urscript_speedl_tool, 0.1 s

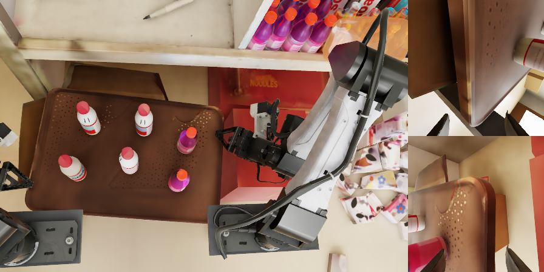R 197 830 250, -60 65 47, 72 69 -2, 58. L -279 831 119, 71 69 -12, 69 -72 -4, 53. Camera 1184, 16 95 29, 99 -16 0

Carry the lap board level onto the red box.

speedl(in_tool([0.000, 0.000, 0.000, -0.03, 0.00, 0.00]), a=5) # right
rq_move(95) # right
speedl(in_tool([0.000, 0.000, 0.000, -0.02, -0.01, 0.01]), a=5) # left
rq_move(105) # left
